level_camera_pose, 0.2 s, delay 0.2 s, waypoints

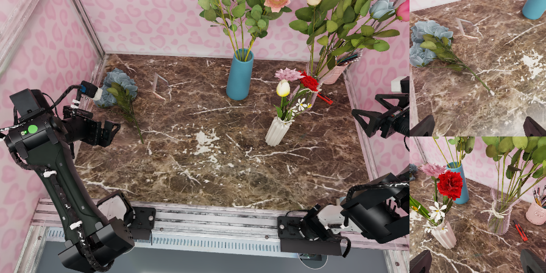R 442 553 376, -49 38 78, 85 2 52, 91. L -285 592 351, 29 72 64, 92 -1 -40, 91. Camera 871, 0 89 46, 100 0 0
R610638344451538578585502552091 L429648338529572564592499460091

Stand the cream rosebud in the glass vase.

done
